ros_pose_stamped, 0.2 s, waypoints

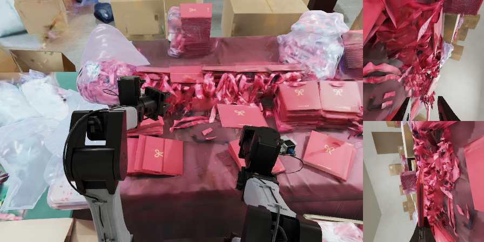R 347 -231 168, 94 -17 -29, -28 8 -96, 2. L 510 18 146, 65 -63 -41, 40 -18 90, 36. Camera -114 1 749, 65 -3 -76, -5 -100 0
right_pose: {position: {x: 0.3468, y: -0.2312, z: 0.1678}, orientation: {x: -0.507, y: 0.623, z: -0.451, w: 0.388}}
right_gripper: {position: 0.0023}
left_pose: {position: {x: 0.5104, y: 0.0179, z: 0.1457}, orientation: {x: 0.747, y: 0.386, z: 0.173, w: 0.513}}
left_gripper: {position: 0.0361}

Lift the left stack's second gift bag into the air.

right_pose: {position: {x: 0.3329, y: -0.2617, z: 0.1730}, orientation: {x: -0.497, y: 0.632, z: -0.463, w: 0.373}}
right_gripper: {position: 0.0000}
left_pose: {position: {x: 0.5383, y: 0.0267, z: 0.1383}, orientation: {x: 0.748, y: 0.428, z: 0.217, w: 0.458}}
left_gripper: {position: 0.0371}
